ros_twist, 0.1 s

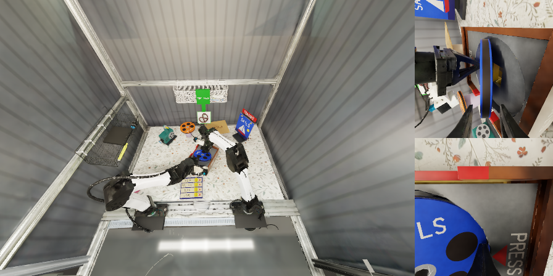R 397 -47 87, 11 16 -98, 87 -50 2, 0. L 284 14 134, 76 -41 -50, -44 24 -86, 31. Camera -135 -67 901, 63 1 -78, -2 -100 -2

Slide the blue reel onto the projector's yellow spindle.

right_twist: {linear: {x: 0.000, y: 0.000, z: 0.000}, angular: {x: 0.00, y: 0.00, z: 0.00}}
right_gripper: {position: 0.000}
left_twist: {linear: {x: 0.012, y: -0.004, z: -0.018}, angular: {x: 0.00, y: 0.00, z: 0.00}}
left_gripper: {position: 0.031}
